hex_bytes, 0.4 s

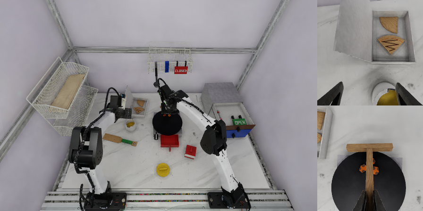R 71 749 591, -2 90 43, 100 0 6, 11. L -214 784 606, 7 77 64, 99 0 -10, 74. Camera 890, 1 76 65, 100 -1 0

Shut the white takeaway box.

7D38108AE8017F77F6FFF9C98049818018077FF30D
